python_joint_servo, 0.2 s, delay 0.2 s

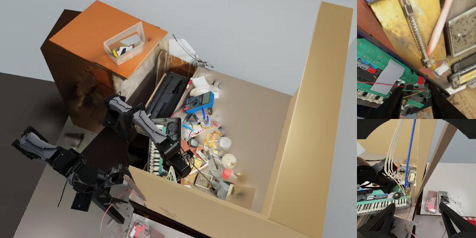R joints -21 51 65 -48 -17 -12, 275 -275 407, 85 0 -53, 0 -100 1, 92. L joints -39 153 151 -80 0 -92, 422 -105 146, 11 -8 -99, 79 -59 14, 50. Camera 504 -511 1355, -9 51 -86, 99 17 0
right.servo_j([-0.360, 0.885, 1.141, -0.840, -0.290, -0.207])
right.gripper.move(0.092)
left.servo_j([-0.674, 2.663, 2.642, -1.396, 0.002, -1.609])
left.gripper.move(0.050)

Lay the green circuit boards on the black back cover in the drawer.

left.servo_j([-0.660, 2.393, 2.302, -1.333, 0.010, -1.594])
left.gripper.move(0.044)
